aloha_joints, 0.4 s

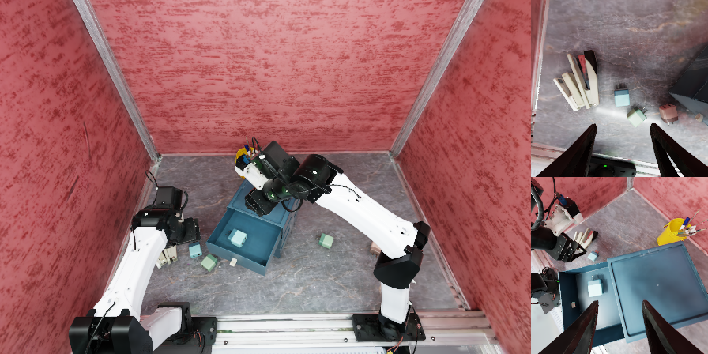R joints 56 110 128 -72 1 4, 266 80 308, 36 47 -80, 79 -62 -1, 54. L joints 0 64 54 -60 -2 -14, 237 310 147, 34 4 -94, 24 -97 5, 67. Camera -141 57 880, 65 -1 -76, -2 -100 0
[0.001, 1.119, 0.944, -1.047, -0.035, -0.244, 0.74, 0.970, 1.916, 2.239, -1.249, 0.018, 0.063, 0.60]

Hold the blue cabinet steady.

[-0.098, 1.147, 0.702, -0.797, -0.138, -0.426, 0.80, 0.817, 1.859, 2.085, -1.144, 0.006, 0.024, 0.61]
